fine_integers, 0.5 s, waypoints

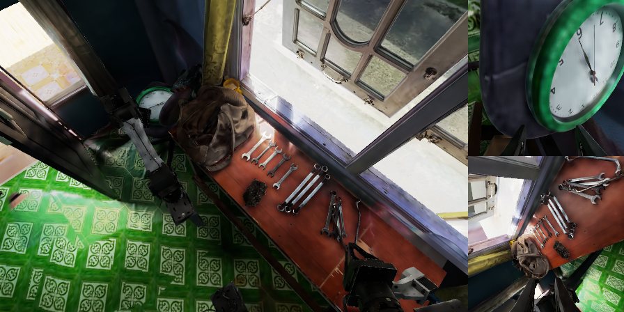R 305 -191 310, 43 57 -70, -41 -56 -72, 22. L 39 770 -222, 32 39 -87, 57 65 50, 52. Camera 79 -73 851, 21 35 -91, 86 -51 0
30544,-19090,31014,-22466,7346,-3275,2233,3914,77001,-22226,10136,26982,7340,5179

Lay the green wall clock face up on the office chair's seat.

30543,-19090,31012,-22467,7345,-3274,2216,855,74726,-9814,10440,26972,7588,5180
